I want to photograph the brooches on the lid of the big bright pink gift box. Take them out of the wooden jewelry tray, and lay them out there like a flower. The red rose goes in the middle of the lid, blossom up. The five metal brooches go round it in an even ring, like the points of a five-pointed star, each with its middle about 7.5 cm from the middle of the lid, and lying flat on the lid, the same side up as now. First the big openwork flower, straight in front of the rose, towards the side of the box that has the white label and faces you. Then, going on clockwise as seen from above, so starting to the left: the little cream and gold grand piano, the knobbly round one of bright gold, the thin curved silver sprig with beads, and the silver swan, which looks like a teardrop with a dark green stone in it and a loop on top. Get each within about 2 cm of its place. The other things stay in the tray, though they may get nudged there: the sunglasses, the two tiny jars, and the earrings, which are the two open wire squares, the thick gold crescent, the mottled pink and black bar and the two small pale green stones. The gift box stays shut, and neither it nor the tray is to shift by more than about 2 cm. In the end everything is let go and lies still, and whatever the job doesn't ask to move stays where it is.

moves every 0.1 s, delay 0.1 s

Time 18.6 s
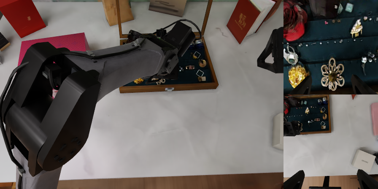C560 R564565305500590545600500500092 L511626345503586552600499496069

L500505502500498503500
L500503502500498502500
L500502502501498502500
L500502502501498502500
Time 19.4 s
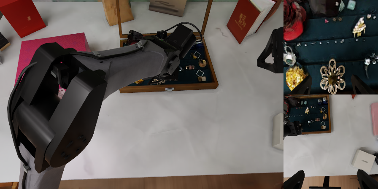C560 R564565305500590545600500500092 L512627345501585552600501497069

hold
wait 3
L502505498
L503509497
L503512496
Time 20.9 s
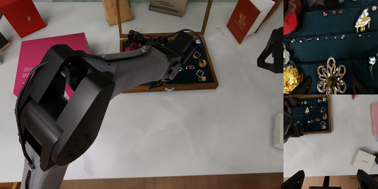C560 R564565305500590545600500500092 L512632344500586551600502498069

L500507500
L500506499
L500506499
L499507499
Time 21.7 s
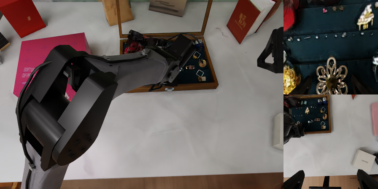C560 R564565305500590545600500500092 L512634344500585552600501498069

hold
hold
hold
L499501499499500501495
L499500499499500501495
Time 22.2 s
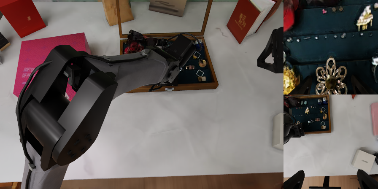C560 R564565305500590545600500500092 L512634344500585552600501498067

L499500499499500501495
L499500499499500501495
L499500500499500501495
L499500500499500501495
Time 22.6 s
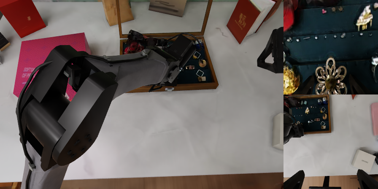C560 R564565305500590545600500500092 L512634344500585552600501498060

L499500500499500501495
L499500500499500501495
L499500500499500500495
L499500499500500500495
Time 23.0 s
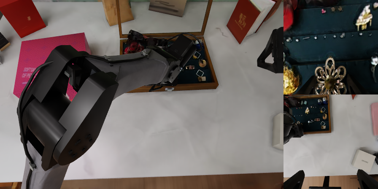C560 R564565305500590545600500500092 L513634344500585552600501498053

L499500499500500500495
L499500499500500500495
L499500500500500500495
L499500500500500500495
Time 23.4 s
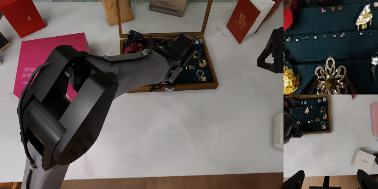C560 R564565305500590545600500500092 L513634344500585552600501498047

L500500499500500500495
L500500499500500500495
L500500500500500500495
L499500500500500500495
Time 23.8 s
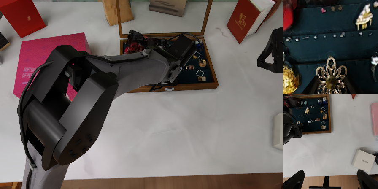C560 R564565305500590545600500500092 L513634344500585552600501498044

L499500500500500500508
hold
hold
hold
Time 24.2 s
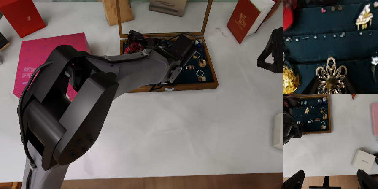C560 R564565305500590545600500500092 L513634344500585552600501498044

L507488507503500497500
L514476515506500495500
L513459514506500495500
L511444513505500495500
L495434506502495496500
L481425499500491496500
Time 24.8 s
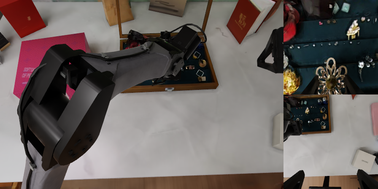C560 R564565305500590545600500500092 L515627347502584554600499498044

L467430495500489495500
L458434494502488494500
L455442494503488493500
L466459494503491494500
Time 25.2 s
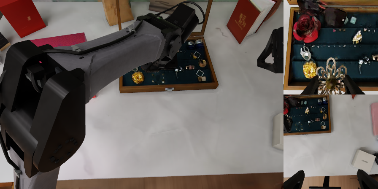C560 R564565305500590545600500500092 L507613346498585552600499507044

L467469492502492495500
L465473491502492494500
L459470490503491494500
L467467494504492493500
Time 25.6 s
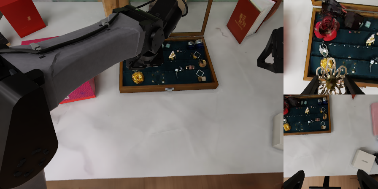C560 R564565305500590545600500500092 L493609342492586550599499517044

L470464495506492492500
L469467494506493492500
L462469491505492492500
L470470495506493491500
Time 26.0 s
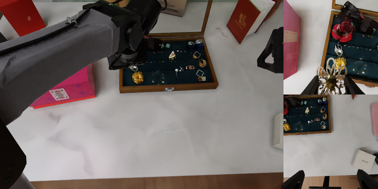C560 R564565305500590545600500500092 L481604340490586550597497525044

L471469495507493491500
L471472493507494491500
L465473493507493491500
L473473497508494492500
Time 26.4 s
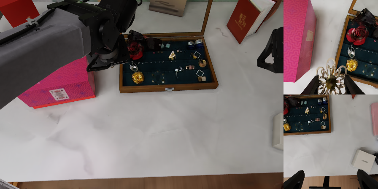C560 R564565305500590545600500500092 L471601338488586550595495532044

L474473498507495493500
L472476497506495493500
L464479494505494494500
L471480495504495495500
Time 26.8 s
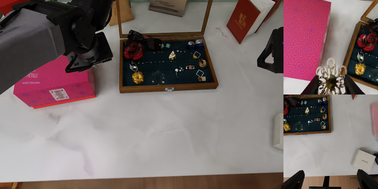C560 R564565305500590545600500500092 L458599336484586549590492543044

L473481494503497496500
L471484492502497496500
L463486489501496496500
L470485490501497497500
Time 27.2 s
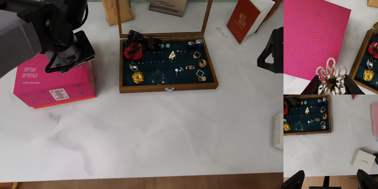C560 R564565305500590545600500500092 L448598335482586547587492549044

L472488490500498497500
L472492490499498497500
L465494489498496497500
L472493490499497497500
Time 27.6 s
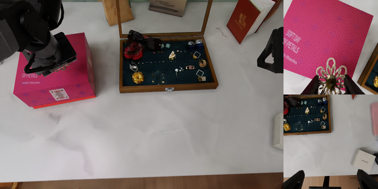C560 R564565305500590545600500500092 L436599332478588542582493556044

L481500492497499497500
L489507494496501496500
L490512495495501496500
L492514496494500497500
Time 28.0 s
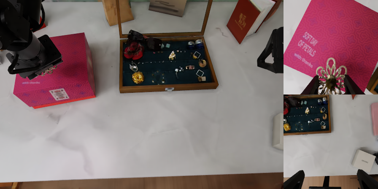C560 R564565305500590545600500500092 L428600330477590537579495562044

L497516497494501497500
L501515498495502497500
L501512499496503496500
L501510499497503496500
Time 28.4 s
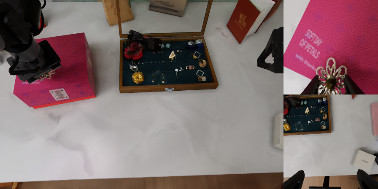C560 R564565305500590545600500500092 L426605329476592531578499563044

L501509500497503497500
L502507500498503497500
L503507500498502497500
L503507500498502497500
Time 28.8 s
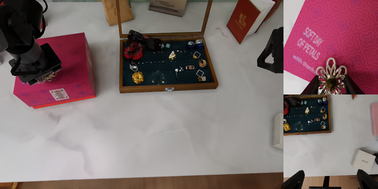C560 R564565305500590545600500500092 L425608329477593528578501563044

L503507500498502497500
L503505500499502497500
L503503500499502497500
L503501501500502497500
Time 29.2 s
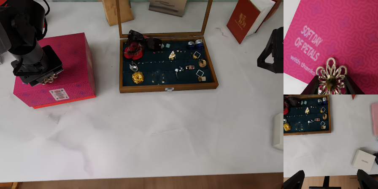C560 R564565305500590545600500500092 L425610328477594526578502563044

L503501501500502497500
L503500501500502497500
L503500501500502497500
L502500501500502497500
hold
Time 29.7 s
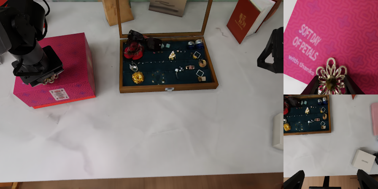C560 R564565305500590545600500500092 L426610328479594525578501562044

hold
hold
hold
hold
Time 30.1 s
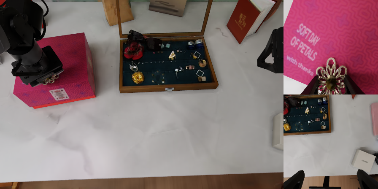C560 R564565305500590545600500500092 L426610328481595525579500561044

hold
L499498501501500501518
L499498501501500501518
L499498501501499501511
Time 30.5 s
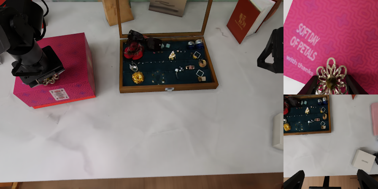C560 R564565305500590545600500500092 L426610328481595525579500561056

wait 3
L499490508504500501500
L499481514507500501500
L503466516508500501500
L508455515508500501500
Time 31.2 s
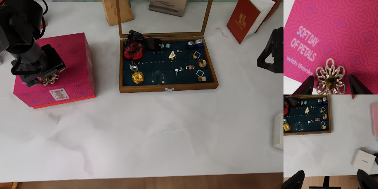C560 R564565305500590545600500500092 L426608330481594528579498561061

L521460512506502501500
L532471509505504502500
L540481507504505502500
L541489509504505502500
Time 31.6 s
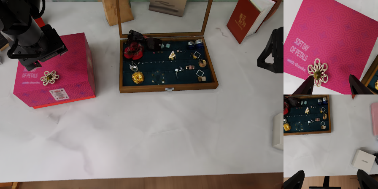C560 R564565305500590545600500500092 L435596336482591537583494555061

L539493513506504502500
L539498516507504503500
L527500515506502502500
L527499519508502502500
